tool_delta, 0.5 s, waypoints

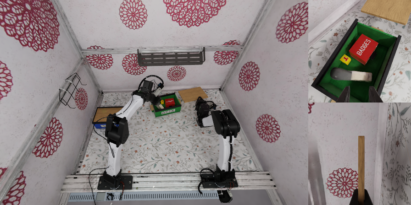R 347 786 684, 16 6 99, -1 100 -6, 6. L 15 717 625, 53 70 48, 66 1 -75, 28. Camera 888, -2 77 64, 100 3 0

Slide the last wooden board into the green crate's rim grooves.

R504506500506500501494 L501508505496499502499
